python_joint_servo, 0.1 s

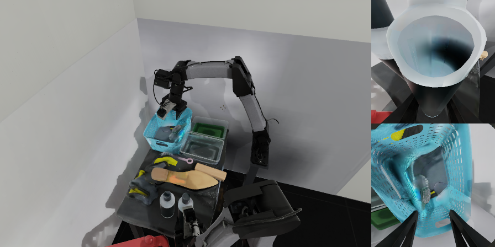R joints 1 118 108 -70 -2 -74, 441 -228 126, 17 5 -98, 95 -28 15, 62. L joints 29 95 28 -19 72 89, 248 202 49, 48 -82 -31, -87 -50 -3, 47. Camera 156 517 821, 20 -70 -69, -96 -28 0
right.servo_j([0.011, 2.061, 1.892, -1.214, -0.036, -1.290])
right.gripper.move(0.062)
left.servo_j([0.514, 1.662, 0.484, -0.332, 1.263, 1.547])
left.gripper.move(0.047)

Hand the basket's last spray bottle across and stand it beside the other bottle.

right.servo_j([0.007, 2.099, 1.908, -1.283, 0.029, -1.275])
left.servo_j([0.524, 1.666, 0.442, -0.432, 1.305, 1.560])
left.gripper.move(0.004)
